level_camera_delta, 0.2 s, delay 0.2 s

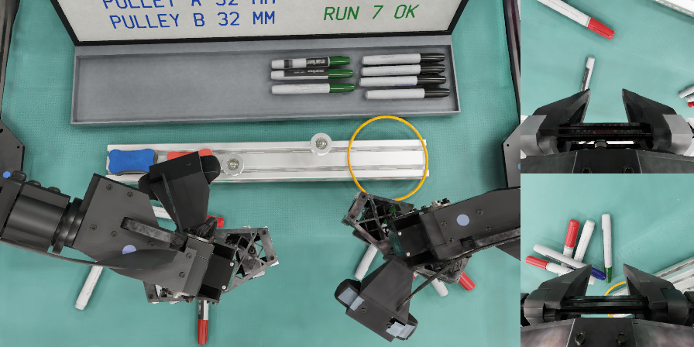R 178 619 29, 2 100 1, -86 1 52, 45. L -58 583 -8, 3 100 -1, 95 -3 30, 45. Camera 681, -1 98 20, 100 1 0

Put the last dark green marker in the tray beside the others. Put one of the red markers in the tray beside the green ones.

R500500500500500500501 L477508465501519503501
